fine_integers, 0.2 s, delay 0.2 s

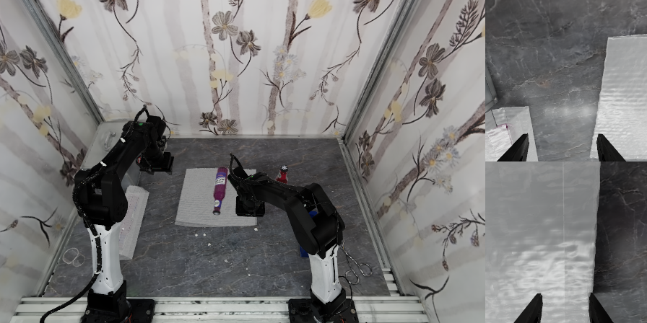R 327 -92 21, 15 0 -99, -3 -100 0, 45. L 455 247 109, 10 0 -99, -1 -100 0, 66. Camera -125 -56 883, 63 -1 -77, 0 -100 1
32671,-9227,2056,31312,-538,2397,4544,45512,24737,10915,-31371,166,-1591,6598

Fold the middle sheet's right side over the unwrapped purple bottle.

31675,-9167,1206,30881,-495,1889,0,45515,24738,10917,-31370,169,-1610,6570
